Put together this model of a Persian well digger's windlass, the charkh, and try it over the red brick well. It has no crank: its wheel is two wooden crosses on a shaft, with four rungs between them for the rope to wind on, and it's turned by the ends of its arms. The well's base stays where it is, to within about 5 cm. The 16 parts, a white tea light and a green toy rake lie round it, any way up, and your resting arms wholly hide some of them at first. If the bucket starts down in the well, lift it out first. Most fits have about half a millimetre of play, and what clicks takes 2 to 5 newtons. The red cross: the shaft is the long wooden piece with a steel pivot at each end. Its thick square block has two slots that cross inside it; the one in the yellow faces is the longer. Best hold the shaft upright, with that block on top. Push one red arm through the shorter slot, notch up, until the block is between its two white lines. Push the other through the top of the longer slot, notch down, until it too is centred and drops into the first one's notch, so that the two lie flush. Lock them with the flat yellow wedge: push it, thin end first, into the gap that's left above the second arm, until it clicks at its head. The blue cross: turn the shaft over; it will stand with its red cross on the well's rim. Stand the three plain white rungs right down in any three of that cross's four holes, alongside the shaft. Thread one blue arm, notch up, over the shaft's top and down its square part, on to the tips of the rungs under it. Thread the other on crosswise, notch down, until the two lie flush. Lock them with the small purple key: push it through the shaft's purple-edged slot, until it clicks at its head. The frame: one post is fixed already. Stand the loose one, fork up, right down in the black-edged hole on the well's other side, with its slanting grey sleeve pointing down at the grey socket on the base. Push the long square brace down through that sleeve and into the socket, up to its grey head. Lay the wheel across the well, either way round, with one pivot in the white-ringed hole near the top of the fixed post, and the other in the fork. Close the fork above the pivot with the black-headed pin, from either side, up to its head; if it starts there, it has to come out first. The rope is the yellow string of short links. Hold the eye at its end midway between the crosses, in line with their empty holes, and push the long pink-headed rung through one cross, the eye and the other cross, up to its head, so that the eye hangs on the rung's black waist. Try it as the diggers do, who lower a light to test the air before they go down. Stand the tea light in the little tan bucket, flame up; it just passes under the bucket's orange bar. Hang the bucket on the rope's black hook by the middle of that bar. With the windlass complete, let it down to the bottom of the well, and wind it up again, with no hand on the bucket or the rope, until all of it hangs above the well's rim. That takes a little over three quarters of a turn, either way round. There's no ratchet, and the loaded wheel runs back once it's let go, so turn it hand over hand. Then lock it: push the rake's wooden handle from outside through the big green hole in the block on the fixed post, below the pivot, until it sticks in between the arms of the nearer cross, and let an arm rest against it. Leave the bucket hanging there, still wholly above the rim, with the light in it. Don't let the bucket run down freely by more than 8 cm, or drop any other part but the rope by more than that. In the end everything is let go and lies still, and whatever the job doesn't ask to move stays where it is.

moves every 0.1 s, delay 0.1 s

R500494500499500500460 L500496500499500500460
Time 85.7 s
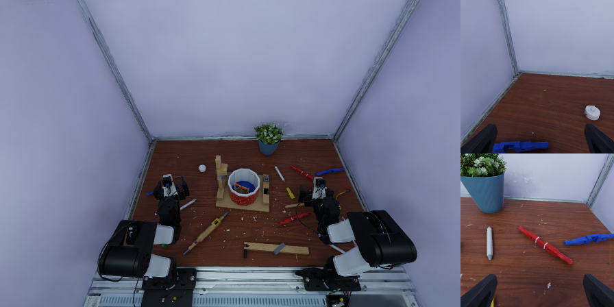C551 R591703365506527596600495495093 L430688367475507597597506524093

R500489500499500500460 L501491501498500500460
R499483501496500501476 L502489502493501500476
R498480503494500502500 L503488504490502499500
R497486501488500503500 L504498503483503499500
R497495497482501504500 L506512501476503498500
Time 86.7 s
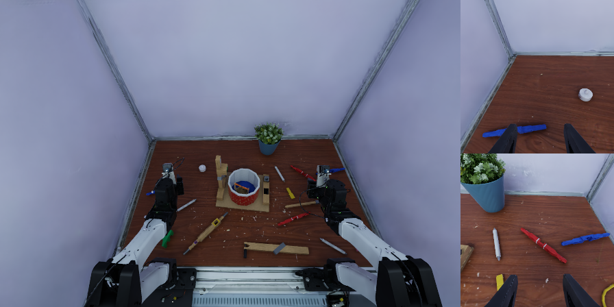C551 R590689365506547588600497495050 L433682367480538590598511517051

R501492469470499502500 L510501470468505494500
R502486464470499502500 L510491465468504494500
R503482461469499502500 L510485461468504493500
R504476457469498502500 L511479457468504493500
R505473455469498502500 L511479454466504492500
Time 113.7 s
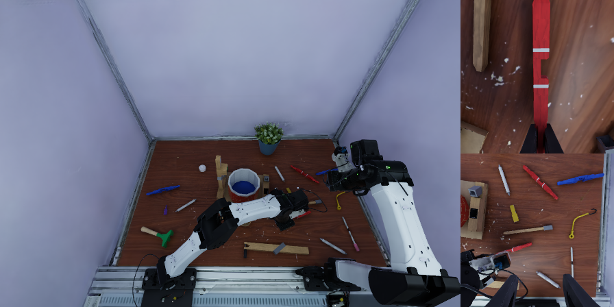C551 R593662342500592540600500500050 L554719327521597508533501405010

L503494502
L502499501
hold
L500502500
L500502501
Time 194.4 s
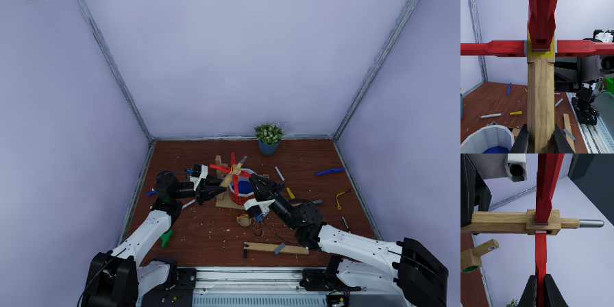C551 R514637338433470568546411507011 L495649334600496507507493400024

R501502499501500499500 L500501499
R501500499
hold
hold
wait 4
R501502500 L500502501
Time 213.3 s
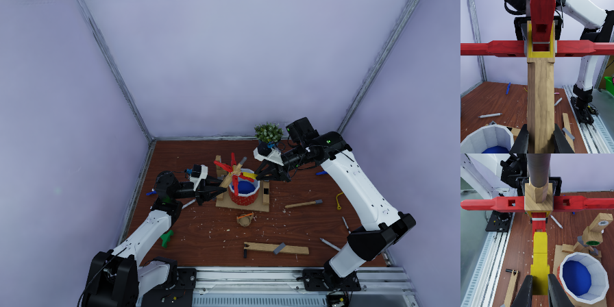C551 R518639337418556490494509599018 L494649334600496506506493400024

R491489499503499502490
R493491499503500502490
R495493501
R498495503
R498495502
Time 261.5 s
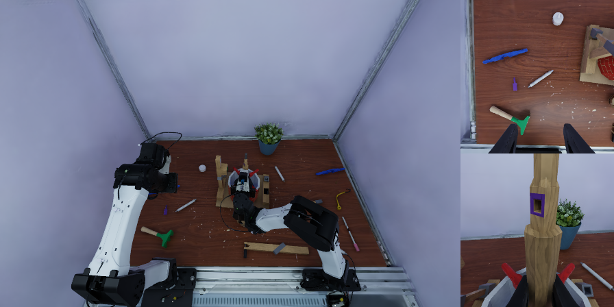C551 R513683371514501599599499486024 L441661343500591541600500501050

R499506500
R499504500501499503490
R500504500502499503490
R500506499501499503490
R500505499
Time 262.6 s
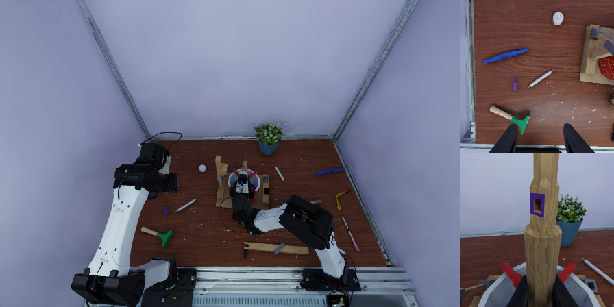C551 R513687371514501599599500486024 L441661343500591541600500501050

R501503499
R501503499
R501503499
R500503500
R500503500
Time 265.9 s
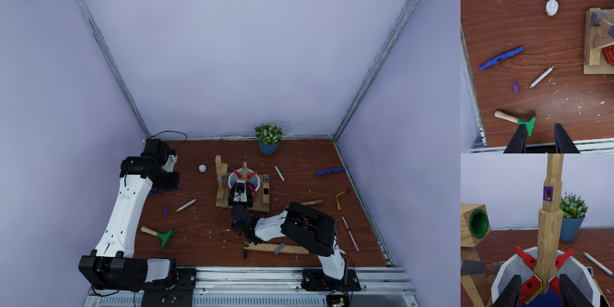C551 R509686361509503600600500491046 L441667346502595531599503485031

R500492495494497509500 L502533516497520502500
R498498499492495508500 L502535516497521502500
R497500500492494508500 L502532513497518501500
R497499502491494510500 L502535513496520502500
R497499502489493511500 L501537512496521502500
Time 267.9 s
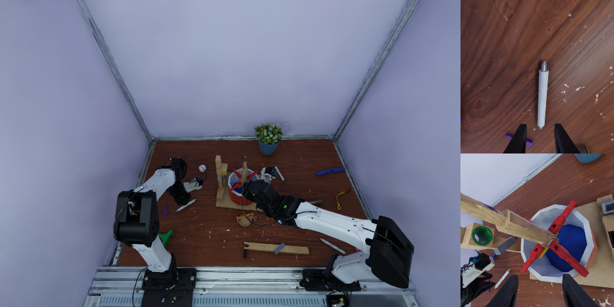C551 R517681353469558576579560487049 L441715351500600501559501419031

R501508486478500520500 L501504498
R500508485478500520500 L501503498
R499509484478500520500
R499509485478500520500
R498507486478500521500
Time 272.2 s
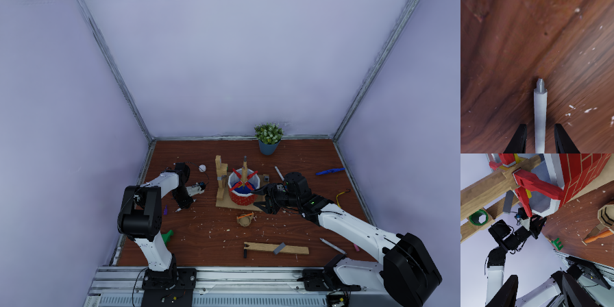C551 R519682339418548529521574436049 L442724351500600500557500418031

L500505500
L500502501
L500502501
L500502501
L500502501
L500502501
L500502501
L500502501
L500502501
L500502501
L500502501
L500502501
L500502501
L500502501500500500469
L500502501500500500469
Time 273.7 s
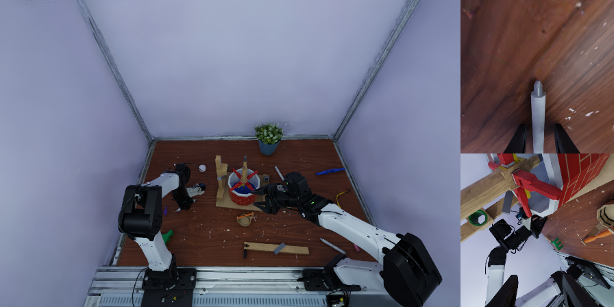C551 R519682339418549529521574436049 L442725351499600500557500418021

L500502499499500499489
L500502497498500499492
L500502497498500499492
L500502498498500499492
L501491495
L501481493497500500492
L501473496
L501466499500500500492
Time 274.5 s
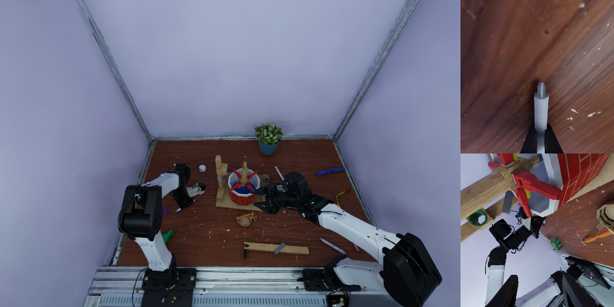C551 R519682339418549529521574436049 L442725350499600499557499418010

L501468506503500499492
L501473506504500499492
L501478505504500499492
L500480506505500500492
L500480508506500500492
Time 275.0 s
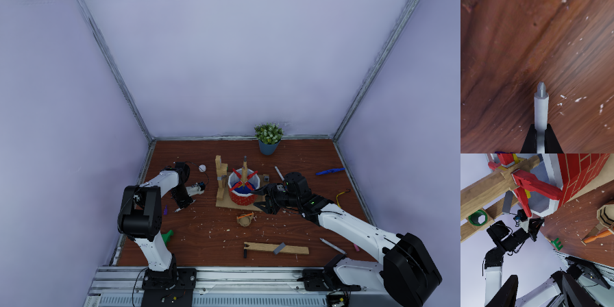C551 R519682339418549529521574436049 L442722349499600495557496418010

L500480508506500500492
L500482508505500500492
L500489505503500500492
L500496501
hold
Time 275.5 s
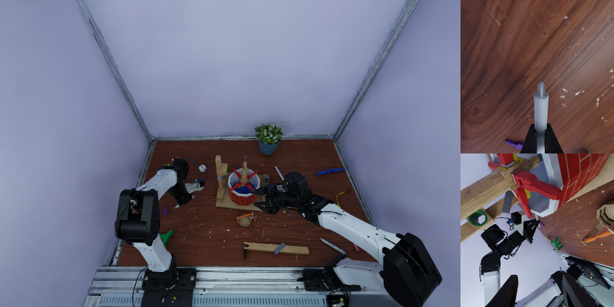C551 R519682339418549529521574436049 L442717351500600500557500418010

hold
hold
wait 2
L501489498501501499492
L503477495
L508459487503504497492
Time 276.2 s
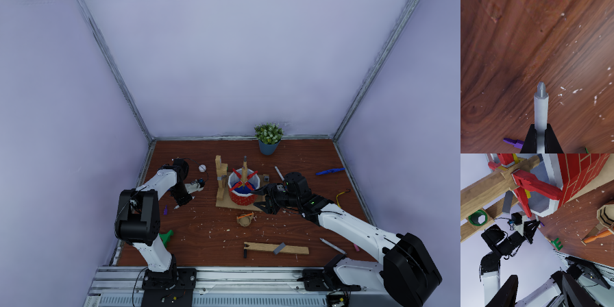C551 R519682339418549529521574436049 L442716350499600499557500418010

L514447481505506494492
L521443469506508491492
L525445461506509489492
L530451456507509485492
L534456455507508482492
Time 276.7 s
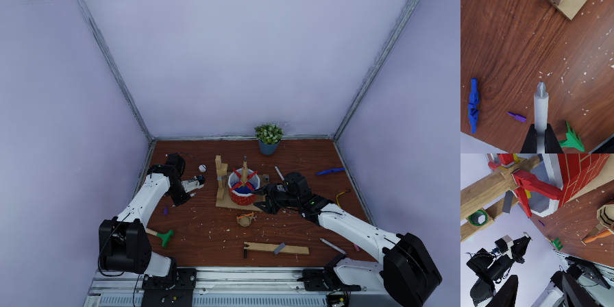C551 R519682339418549529521574436049 L448694343508599512551506414010

L538467462507506479492
L541477468506504477492
L543487482506502476492
L544489494507500475492
L546490512509498473492
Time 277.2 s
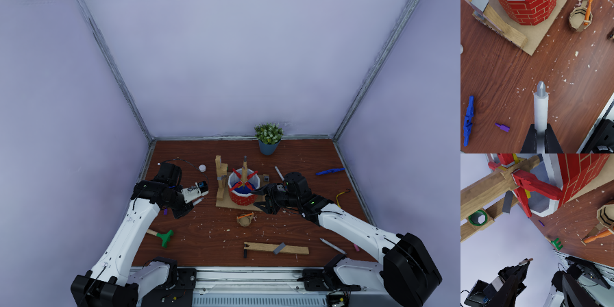C551 R519682339418549529521574436049 L461679329532591524545507411010

L547489524511496472492
L535491524508497479492
L534490530509497480492
L536488535511497479492
L534493533509497481492
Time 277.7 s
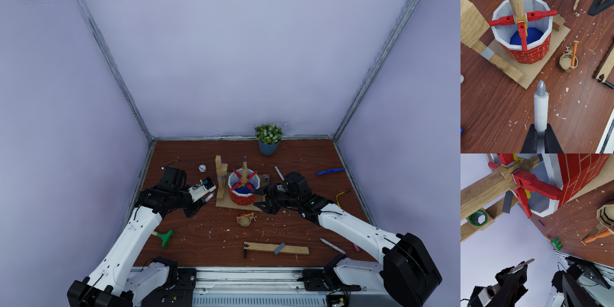C551 R519682339418549529521574436049 L474677334553578533549504413010

L535494536509497480492
L536491541511497479492
L535491539511497480492
L537490541513497479492
L538487542514497478492
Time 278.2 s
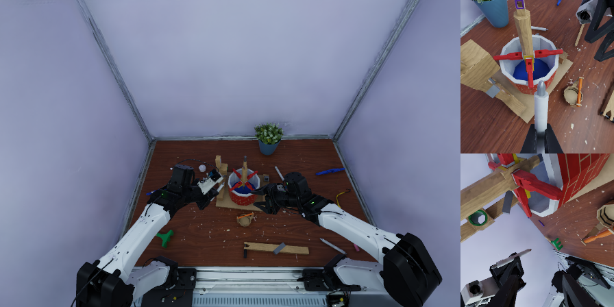C551 R519682339418549529521574436049 L486677344565564541553500415010

L536487540514497478492
L532486538515497479492
L528483533515497480492
L525483529515497481492
L521483524514498483492
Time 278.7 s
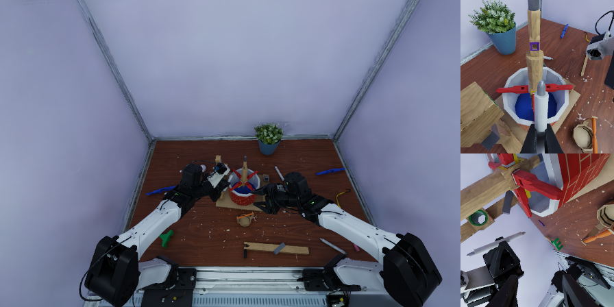C551 R519682339418549529521574436049 L497678355575545549556498417010

L518485521513498485492
L515482519514497485492
L513479517514497485492
L511482515513497486492
L508484513512496487492
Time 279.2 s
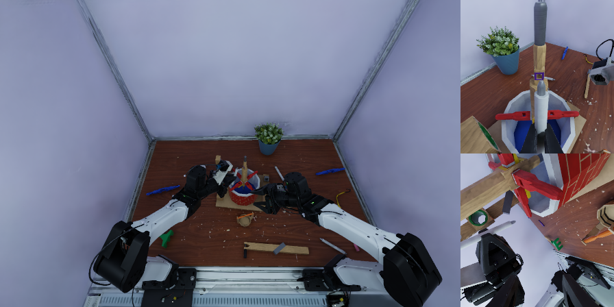C551 R519682339418549529521574436049 L503675361579528554557498418010

L507489511510497489492
L506491509509497490492
L505492508509497490492
L505493506508497491492
L504494505508497491492
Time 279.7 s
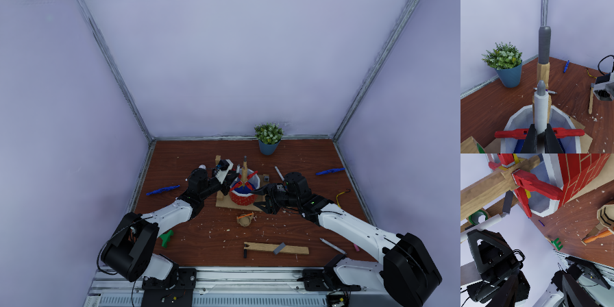C551 R519682339418549529521574436049 L506673364580516557558499419010

L503494505508497492492
L502495505508497492492
L501495504507497492492
L501495503507497492492
L500495503507497492492
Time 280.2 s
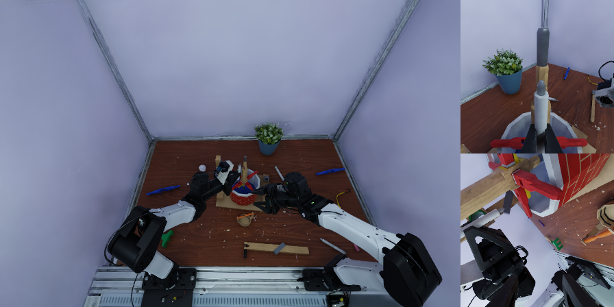C551 R519682339418549529521574436049 L508674364581509559559499419010

L500496502507497493492
L500496502506497493492
L500496501506497493492
L499497501506498493492
L498499501506498493492
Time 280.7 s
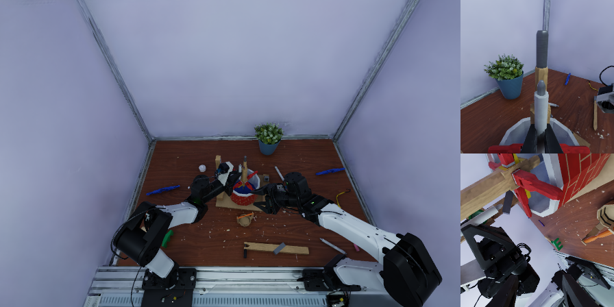C551 R519682339418549529521574436049 L509674365580502560560499420010

L498500500506498494492
L498501500505498495492
L498502500504498496492
L498504500503498496492
L498506499502498497492
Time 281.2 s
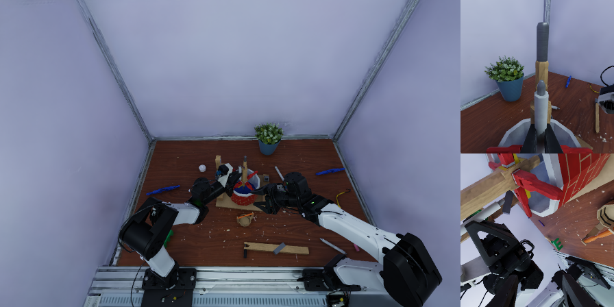C551 R519682339418549529521574436049 L509675365580498560560499420010

L498505499502498497492
L498501499503498497492
L498499500503498497492
L498499500503498497492
L498500499502498498492
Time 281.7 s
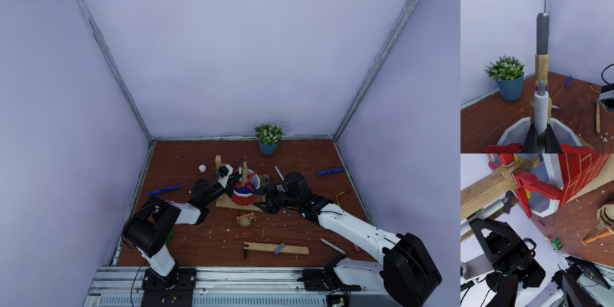C551 R519682339418549529521574436049 L509677365580498561561498420010

L497501500502498498492
L498500500502499498492
L498497500502499498492
L499496500
L499496500
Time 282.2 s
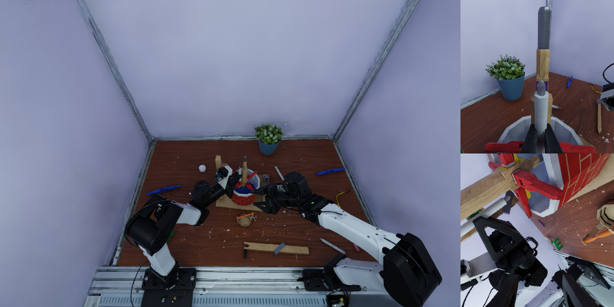C551 R519682339418549529521574436049 L508678365579496562562498421010

L500497500
hold
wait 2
L500504499499501502492
L500507499497501504492
L500506498498501504492
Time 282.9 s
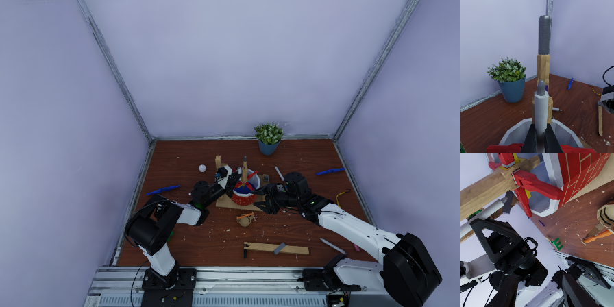C551 R519682339418549529521574436049 L508677365578495562562499421010

L499503498498501504492
L499501498500501503492
L499501498
L499503499
L499506499
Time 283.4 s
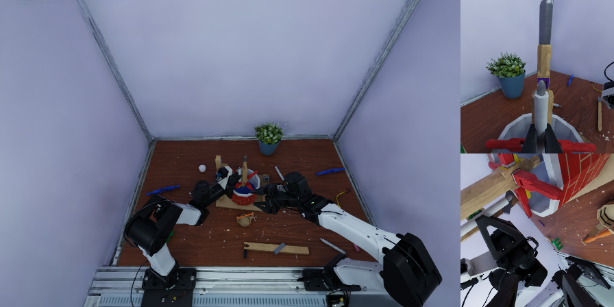C551 R519682339418549529521574436049 L508679365578499562562498422010

L499506499
L499505499
L500504499
L500502500
L500502500
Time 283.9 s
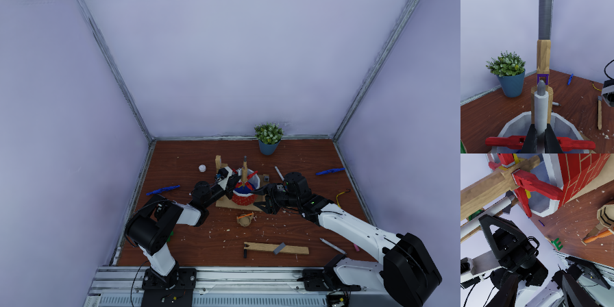C551 R519682339418549529521574436049 L508680365578499562562498422010

L500503500
L500502500
hold
hold
hold
hold
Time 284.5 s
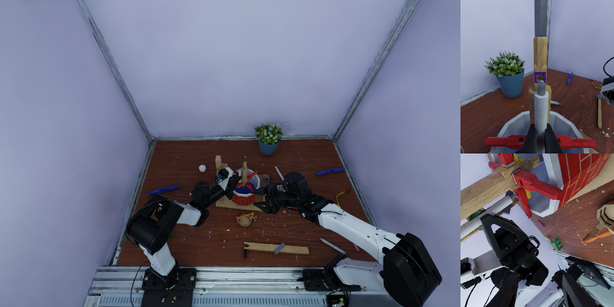C551 R519682339418549529521574436049 L508680364579499561561500421010

hold
L499501500
L499502501500500501492
L499503500
L498504501
L498506501
L498508501
L498509501
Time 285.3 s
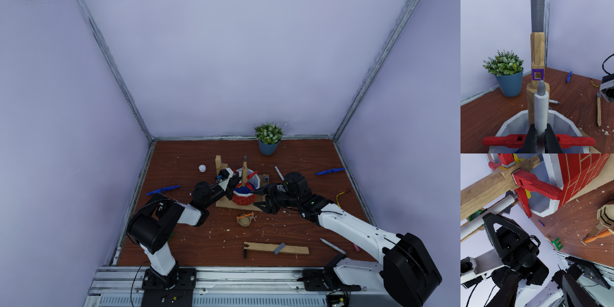C551 R519682339418549529521574436049 L509681364580499560560500420010

L498510501499500501492
L498510501
L498509501497500501492
L498509501497499501492
L498509501497499501492
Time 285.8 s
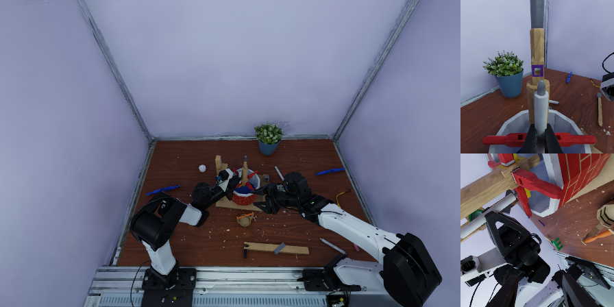C551 R519682339418549529521574436049 L509682364580498560560501420010

L498509501497499501492
L498509501496499502492
L498509501496499502492
L499508501497499502492
L499504501
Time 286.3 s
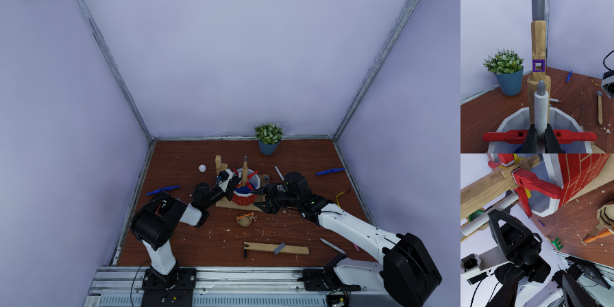C551 R519682339418549529521574436049 L508683364580499560560501420010

hold
hold
L500501500499500500522
L500501500499500500522
L500501500499500500517
L500497500
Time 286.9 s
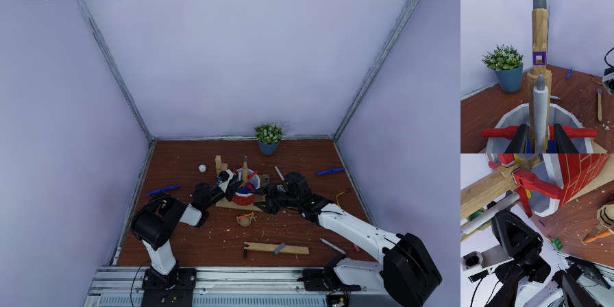C551 R519682339418549529521574436049 L508685364580502560560500420030

L500495500
L500495500
L496494497502501499500
L493494493503501499500
L493493493503501499500
L494488492505501498500
L495483493506501497500
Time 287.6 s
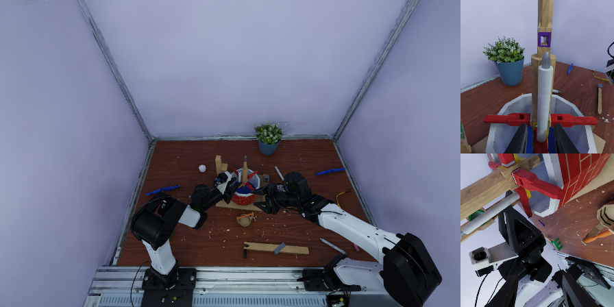C551 R519682339418549529521574436049 L506688363579505561561498421030

L494482492506501497500
L496481494506501497500
L496482494506501497500
L495483494506501497500
L493484493505501498500
